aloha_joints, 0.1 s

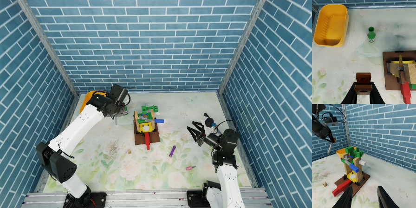R joints -15 46 24 15 -60 -5, 275 -229 257, 71 70 -6, 70 -71 -2, 40. L joints -30 98 102 -68 -24 -29, 378 163 256, 55 15 -82, 10 -99 -11, 20. Camera -126 -45 914, 64 -1 -77, -2 -100 0
[-0.532, 1.714, 1.785, -1.188, -0.425, -0.503, 0.22, -0.266, 0.803, 0.424, 0.266, -1.051, -0.083, 0.43]

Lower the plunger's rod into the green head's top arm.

[-0.686, 1.771, 1.924, -1.048, -0.667, -0.569, 0.00, -0.266, 0.803, 0.424, 0.266, -1.051, -0.083, 0.44]
